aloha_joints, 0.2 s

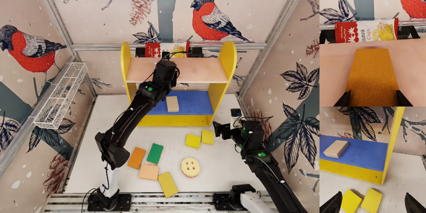R joints 5 46 39 -14 -7 -3, 309 -257 256, 90 20 -38, 21 -98 0, 94. L joints -39 115 134 -39 -29 -11, 485 26 426, 94 -12 -31, -12 -99 1, 56. Camera -122 57 898, 64 0 -77, 0 -100 -1
[-0.675, 2.007, 2.341, -0.672, -0.502, -0.186, 0.60, 0.089, 0.803, 0.675, -0.248, -0.116, -0.050, 1.00]

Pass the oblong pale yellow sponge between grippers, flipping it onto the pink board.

[-0.670, 1.993, 2.323, -0.663, -0.518, -0.188, 0.17, 0.087, 0.802, 0.674, -0.244, -0.118, -0.053, 1.00]
